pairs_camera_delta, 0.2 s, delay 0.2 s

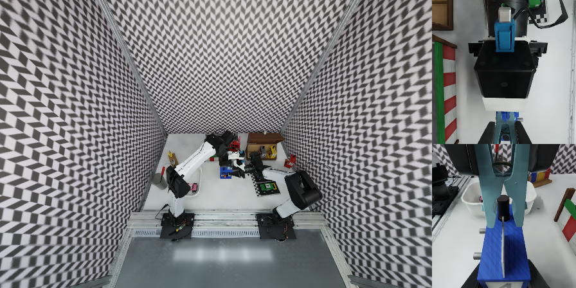R 101 186 824, -96 19 22, 0 -77 64, 34. L 83 123 751, 41 58 70, 0 77 -64, 18. Camera 896, -1 -63 -77

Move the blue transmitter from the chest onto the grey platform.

R: grip=-34 | L: position x=-1 y=+12 z=+13 rotation rx=-0.5 ry=-0.7 rz=+0.4 grip=-5
